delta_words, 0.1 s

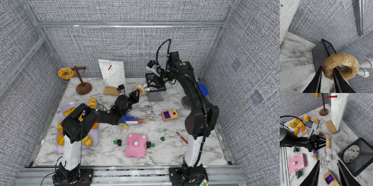R 66 601 566, -67 69 28, 46 8 89, 43. L -21 719 590, 46 9 88, 65 -72 -26, 25. Camera 878, 0 78 63, 100 0 0

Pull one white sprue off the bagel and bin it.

R left 4 down 7 away 2 tipnear 1 close 1 L right 0 tipaway 0 close 25
